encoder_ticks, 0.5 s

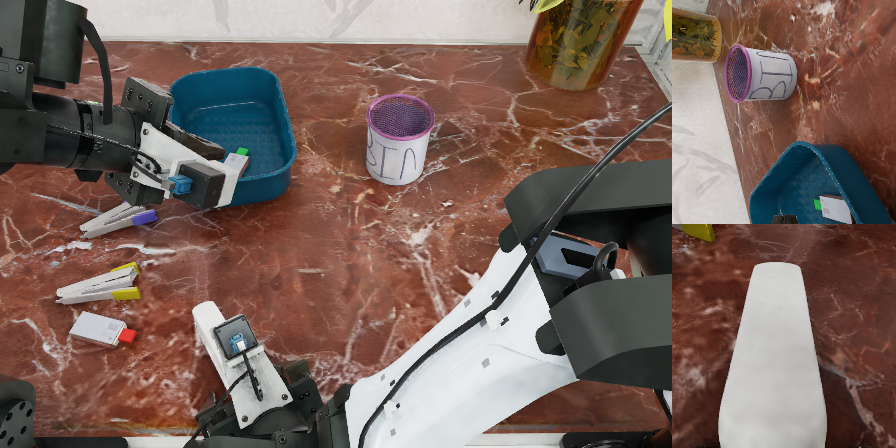R joints 96 119 54 6 51 51, 90 102 14, 74 40 -53, 49 -87 2, 64. L joints -17 60 38 -19 32 101, 263 134 182, 46 -69 -56, -50 31 -81, 0. Camera -164 24 571, 65 -2 -76, -1 -100 2
3136,3402,2657,2117,2629,2625,64,1857,2727,2483,1828,2411,3194,0

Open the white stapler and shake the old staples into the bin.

3129,3411,2665,2137,2611,2606,64,1857,2726,2483,1828,2411,3193,0
